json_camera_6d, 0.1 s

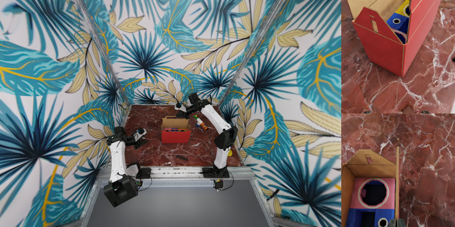R 55 19 774, -80 37 46, -1 -79 62, 2. L -186 187 713, 70 3 71, 51 68 -53, 44. Camera 890, 2 -63 -78
{"right": {"position": [0.055, 0.019, 0.774], "rotation": [-0.596, -0.492, -0.635, -0.010, -0.786, 0.618], "gripper": 0.002}, "left": {"position": [-0.186, 0.187, 0.713], "rotation": [0.498, -0.734, -0.462, 0.505, 0.679, -0.533], "gripper": 0.044}}

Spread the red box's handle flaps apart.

{"right": {"position": [0.056, 0.022, 0.776], "rotation": [-0.609, -0.495, -0.620, -0.007, -0.778, 0.628], "gripper": 0.000}, "left": {"position": [-0.186, 0.188, 0.713], "rotation": [0.498, -0.734, -0.462, 0.506, 0.678, -0.533], "gripper": 0.044}}
